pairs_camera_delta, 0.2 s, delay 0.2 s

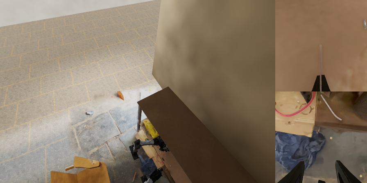R 277 1126 1791, 38 27 88, 63 62 -46, 54. L 389 812 1773, 61 76 23, -61 63 -48, 5. Camera 2218, 0 -60 -80

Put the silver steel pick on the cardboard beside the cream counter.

R: position x=+0 y=+0 z=+0 rotation rx=+0.1 ry=+0.0 rz=-0.1 grip=-1 | L: position x=-9 y=-23 z=-21 rotation rx=+0.2 ry=-1.8 rz=+0.7 grip=-5
